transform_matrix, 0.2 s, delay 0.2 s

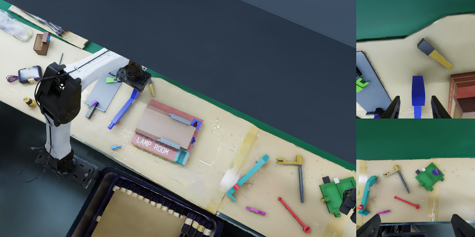R 269 -435 302, 45 -1 -89, -1 -100 1, 95. L 354 292 60, -11 1 -99, -11 -99 0, 45. Camera 64 -26 1053, 24 12 -96, 45 -89 0
right matrix: 0.892 -0.014 0.451 0.269 -0.010 -1.000 -0.012 -0.435 0.452 0.006 -0.892 0.302; gripper: 0.095
left matrix: 0.988 -0.107 -0.109 0.354 -0.106 -0.994 0.012 0.292 -0.110 0.000 -0.994 0.060; gripper: 0.045

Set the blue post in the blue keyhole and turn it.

left matrix: 0.987 -0.104 -0.121 0.350 -0.104 -0.995 0.011 0.292 -0.122 0.001 -0.993 0.061; gripper: 0.044
